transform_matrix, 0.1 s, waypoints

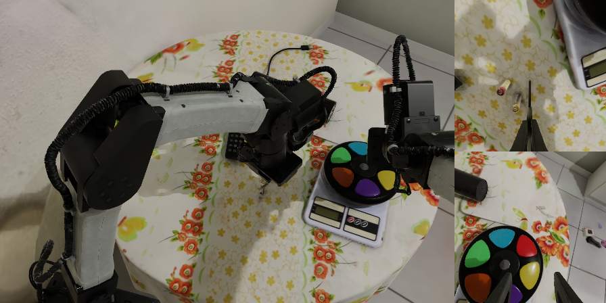R 384 -199 164, 69 -15 -71, 2 -97 23, 44. L 310 14 83, 16 -11 -98, -52 -85 1, 5. Camera -120 -2 719, 59 15 -80, 26 -97 0
right matrix: 0.728 0.016 0.685 0.384 0.165 -0.974 -0.154 -0.199 0.665 0.225 -0.712 0.164; gripper: 0.044
left matrix: 0.839 -0.520 0.159 0.310 -0.508 -0.854 -0.113 0.014 0.194 0.014 -0.981 0.083; gripper: 0.005

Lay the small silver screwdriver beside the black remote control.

right matrix: 0.730 0.017 0.683 0.384 0.171 -0.973 -0.158 -0.199 0.662 0.232 -0.713 0.164
left matrix: 0.958 -0.226 0.174 0.380 -0.225 -0.974 -0.026 0.025 0.175 -0.015 -0.984 0.083; gripper: 0.000
